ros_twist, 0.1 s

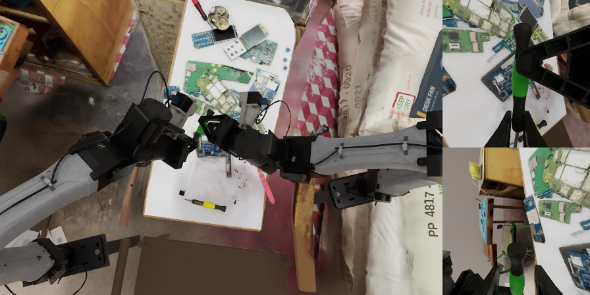R 225 -21 149, 70 59 -41, -18 -41 -89, 39. L 190 25 138, 11 -62 -78, -68 -62 39, 15. Camera 10 2 829, 22 -6 -97, -23 -97 1

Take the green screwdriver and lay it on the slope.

right_twist: {linear: {x: -0.003, y: -0.012, z: -0.018}, angular: {x: -0.05, y: 0.02, z: 0.00}}
right_gripper: {position: 0.040}
left_twist: {linear: {x: 0.000, y: 0.000, z: 0.000}, angular: {x: 0.00, y: 0.00, z: -0.03}}
left_gripper: {position: 0.000}
